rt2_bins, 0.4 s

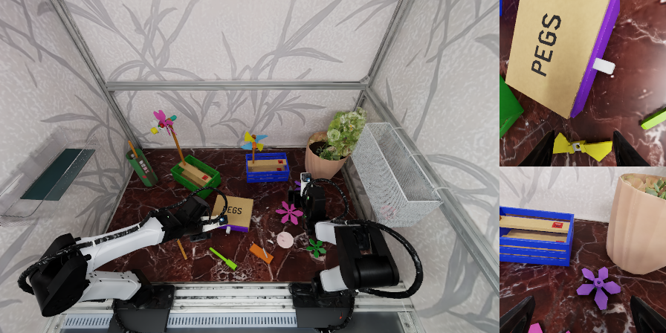R 383 -284 124, 93 2 -37, 6 -99 10, 92. L 230 103 87, 40 -29 -87, -91 -18 -36, 54. Camera -134 -61 878, 65 0 -76, -1 -100 0

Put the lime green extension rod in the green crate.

0 128 128 128 128 128 128 0 98 93 127 156 148 81 130
